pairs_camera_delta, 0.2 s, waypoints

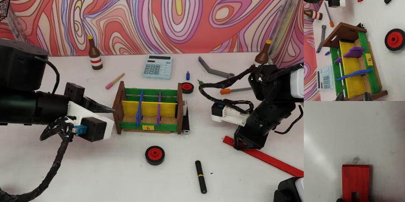R 251 121 570, -15 64 75, 58 -56 59, 24. L -97 31 432, 75 14 65, -26 96 9, 22. Camera 495, -3 -74 -68

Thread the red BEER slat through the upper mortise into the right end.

R: position x=-62 y=-71 z=-69 rotation rx=-9.2 ry=-2.1 rz=+4.0 grip=-24 | L: position x=+0 y=+0 z=+0 rotation rx=-0.2 ry=+0.0 rz=-0.3 grip=+1
